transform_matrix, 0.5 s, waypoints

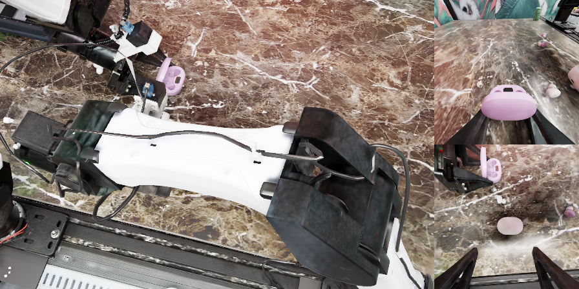R 136 99 81, 48 0 -88, -11 -99 -6, 82. L 320 133 12, -3 -91 -42, -100 3 0, 57. Camera -94 -70 700, 40 10 -91, 23 -97 0
right matrix: 0.872 -0.110 0.477 0.136 -0.127 -0.992 0.003 0.099 0.473 -0.063 -0.879 0.081; gripper: 0.082
left matrix: -0.011 -0.999 -0.030 0.320 -0.419 0.032 -0.907 0.133 0.908 0.002 -0.419 0.012; gripper: 0.057

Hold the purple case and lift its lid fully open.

right matrix: 0.865 -0.108 0.490 0.136 -0.092 -0.994 -0.057 0.091 0.493 0.004 -0.870 0.070
left matrix: -0.004 -1.000 -0.027 0.319 -0.434 0.026 -0.901 0.134 0.901 0.008 -0.434 0.009; gripper: 0.053
